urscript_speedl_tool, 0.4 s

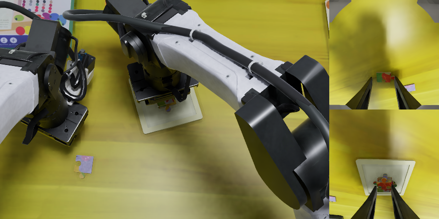R -15 824 292, 1 100 -1, 96 -1 29, 28. L -191 839 238, 0 100 -1, 89 0 -45, 45. Camera 853, -1 95 31, 100 2 0

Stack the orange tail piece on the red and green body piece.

speedl(in_tool([0.003, 0.002, -0.019, 0.00, 0.00, 0.02]), a=5) # right
rq_move(191) # right
speedl(in_tool([0.002, -0.002, -0.003, 0.00, 0.01, 0.00]), a=5) # left
rq_move(127) # left
